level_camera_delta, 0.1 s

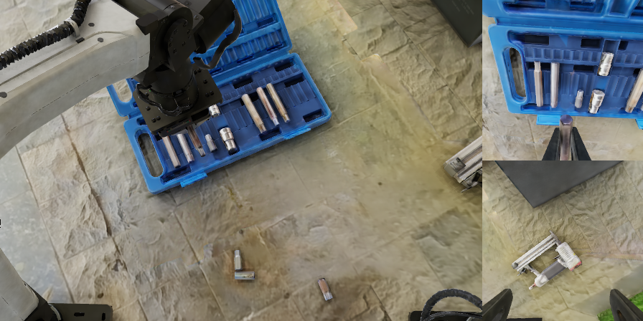R 485 394 268, 3 87 48, 100 -1 -5, 94. L -101 614 288, 1 100 0, 89 -1 46, 10. Camera 716, -4 94 35, 100 4 0

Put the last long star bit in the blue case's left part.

R500500500 L490538527498507501490
